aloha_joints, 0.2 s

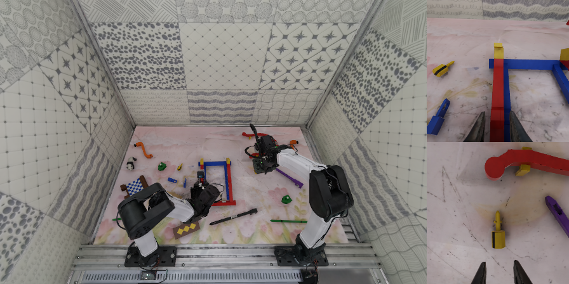R joints 18 103 72 -42 2 8, 375 -186 62, 28 6 -96, 18 -98 -1, 31. L joints -53 99 29 31 -50 -31, 308 109 55, 91 5 -42, 6 -100 0, 28. Camera -118 57 881, 64 -1 -77, 0 -100 0
[-0.931, 1.724, 0.513, 0.535, -0.867, -0.544, 0.30, 0.323, 1.793, 1.263, -0.727, 0.028, 0.134, 0.33]

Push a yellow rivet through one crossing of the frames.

[-0.931, 1.724, 0.513, 0.535, -0.867, -0.544, 0.30, 0.322, 1.829, 1.244, -0.676, 0.028, 0.130, 0.34]
